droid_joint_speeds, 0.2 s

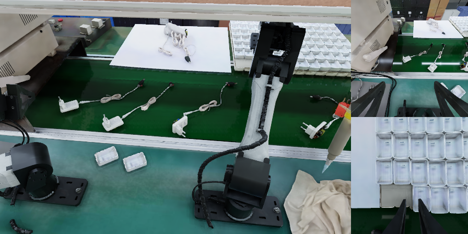R joints -13 154 150 -60 -6 -10, 600 -360 66, 46 1 -89, -2 -100 -2, 23. L joints -53 9 52 -91 -43 -36, 109 285 229, 84 1 -53, 1 -100 -1, 94. Camera -227 -126 554, 68 8 -73, 11 -99 -2

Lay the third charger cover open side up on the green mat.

[-0.01, 0.05, -0.12, 0.15, 0.06, 0.01, 0.74, 0.00, 0.00, 0.00, 0.00, 0.00, 0.00, 0.00]
